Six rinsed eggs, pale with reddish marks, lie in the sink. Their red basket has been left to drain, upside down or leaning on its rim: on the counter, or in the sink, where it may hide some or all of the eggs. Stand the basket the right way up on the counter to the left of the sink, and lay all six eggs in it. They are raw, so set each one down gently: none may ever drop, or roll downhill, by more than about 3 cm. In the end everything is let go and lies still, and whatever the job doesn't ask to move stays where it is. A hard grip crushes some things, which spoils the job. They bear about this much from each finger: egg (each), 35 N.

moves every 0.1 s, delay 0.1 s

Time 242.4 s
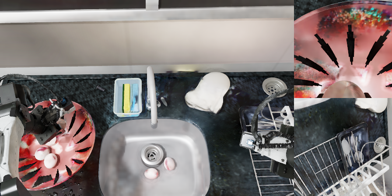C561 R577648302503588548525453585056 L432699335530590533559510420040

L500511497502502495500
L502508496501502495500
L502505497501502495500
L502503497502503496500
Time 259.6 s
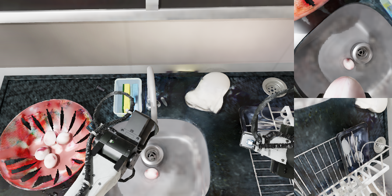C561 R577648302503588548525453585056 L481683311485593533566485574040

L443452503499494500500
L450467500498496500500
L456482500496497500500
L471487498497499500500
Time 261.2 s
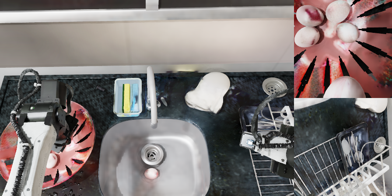C561 R577648302503588548525453585056 L439688322483597518546492589040

L493513507503497500500
L496508506503498500500
L498506505503498500500
L498507504503497501500
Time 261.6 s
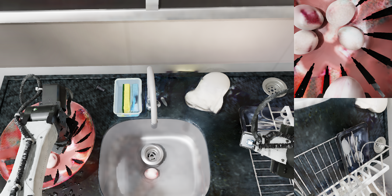C561 R577648302503588548525453585056 L438696323483597515544493590040

L498508501502497501500
L497506501502497501500
L497504502502496501500
L497503503502496501500
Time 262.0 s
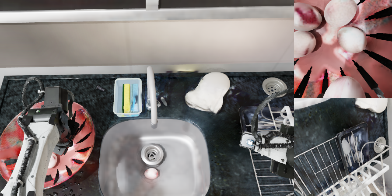C561 R577648302503588548525453585056 L438700324484597515544493590040

L497504501502496500500
L497503500502496501500
L498500500502496501500
L498497501502496501500
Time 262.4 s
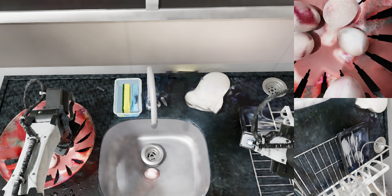C561 R577648302503588548525453585056 L438703324484598515543493590040

L498495501502497501500
L498495501502497501500
L498495501502497501500
L498495501502497501500
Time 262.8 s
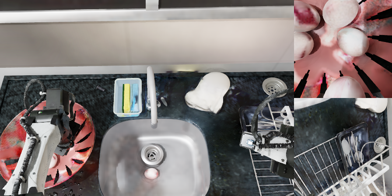C561 R577648302503588548525453585056 L438703324484598515543493590040

L498495500502497501500
L498495500
L498495500
L498495500
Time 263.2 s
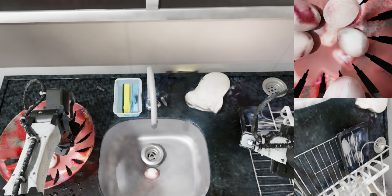C561 R577648302503588548525453585056 L438703324484597515540493591040

L498495500
L498495500
L498495500
L499495500
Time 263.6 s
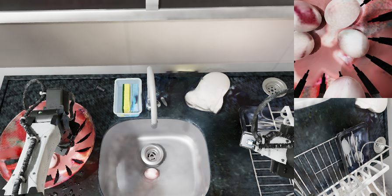C561 R577648302503588548525453585056 L437703324483597515540493591040

L499496500
L500496500
L500497500
hold
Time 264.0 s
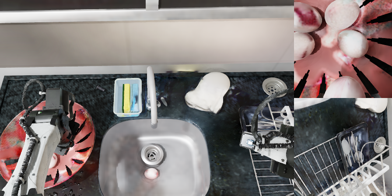C561 R577648302503588548525453585056 L437702324482597516540492591040

hold
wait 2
L500512500
L500524500499502500500
L500533500
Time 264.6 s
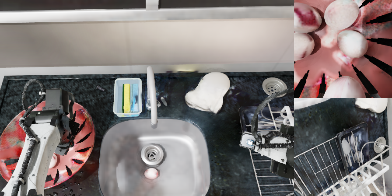C561 R577648302503588548525453585056 L437703324482597516540492591040

L500533502
L500530505
L500529506
L500528505
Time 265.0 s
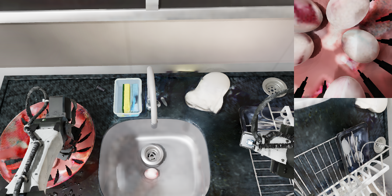C561 R577648302503588548525453585056 L437710323482597517540491591040

L500529503497503500500
L500527501497503500500
L500523501497503500500
L500522500497502500500
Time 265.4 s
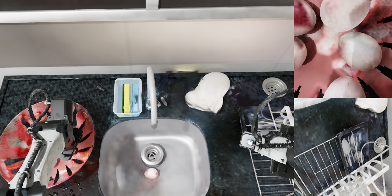C561 R577648302503588548525453585056 L437714324482597518540490591040

L501522500497502500500
L501525499496502500500
L501524498496502500500
L501521499496502500500
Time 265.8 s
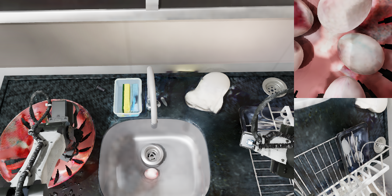C561 R577648302503588548525453585056 L437716324482596519541489591040

L501518499496502500500
L501516499496502500500
L501516498496502500500
L501516498496502500500
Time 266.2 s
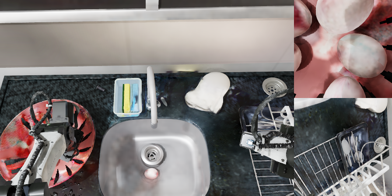C561 R577648302503588548525453585056 L437717325482596519541489591040

L501513498496502500500
L501508498
L500503499
L501502499
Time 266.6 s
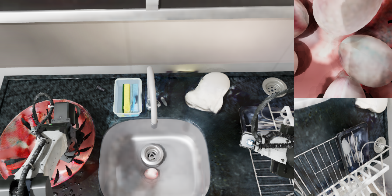C561 R577648302503588548525453585056 L437720324482597517542492590040

L501502499
L501502499
L501502499
L501502499
L501502499
L501502499
L502502499
L502502499499500499514
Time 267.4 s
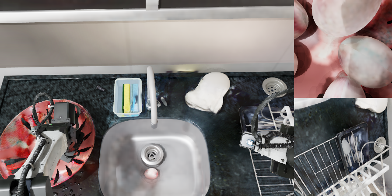C561 R577648302503588548525453585056 L437720324481597517542492590040

L501502499499500499513
L501500500500499499508
L501496501
L502497501
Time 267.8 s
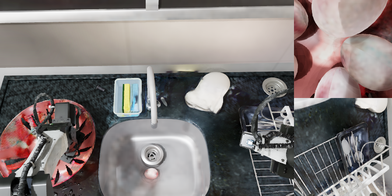C561 R577648302503588548525453585056 L437721324482597516542493590052

L501497501
L502483500
L503468499
L505447497502505499500
L506427496503509499500
L512415493506516500500
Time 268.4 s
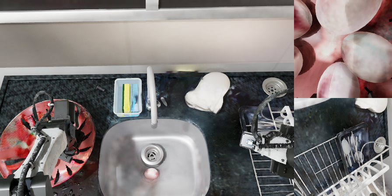C561 R577648302503588548525453585056 L437717324482597514544495590052

L518411490507522501500
L530422482505526502500
L539433479503528503500
L546444476502529503500
